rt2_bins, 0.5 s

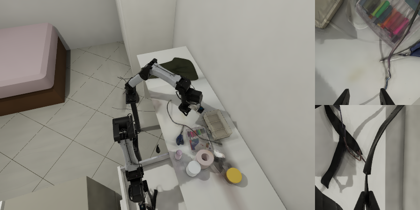R 46 -551 -18, 5 -34 -94, -98 -18 1, 7. L 393 -102 119, 20 -16 -97, -66 -75 -1, 41. Camera 133 -652 1061, 6 56 -83, 99 -10 0

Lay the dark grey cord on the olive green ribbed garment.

0 128 129 111 139 128 129 255 123 111 126 129 127 119 147
